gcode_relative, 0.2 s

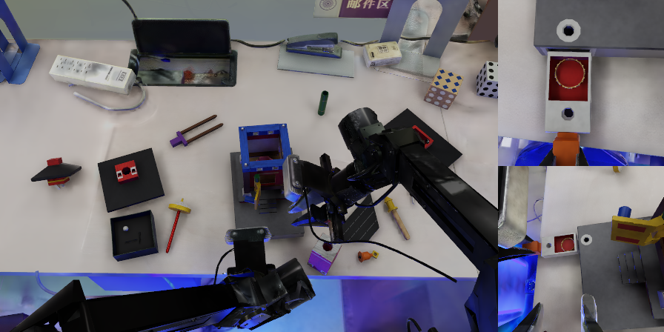R 311 -79 119, -14 67 -73, 98 1 -17, 24. L 235 3 27, 52 3 -85, 8 -100 1, 15. Camera 0 -2 862, 48 1 -88, -1 -100 -1

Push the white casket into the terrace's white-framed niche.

T1 G91 G1 X0.0 Y0.0 Z0.0 A0.0 B0.0 C0.0 S23.0
T2 G91 G1 X0.4 Y-0.1 Z-0.2 A0.0 B0.0 C0.0 S0.0
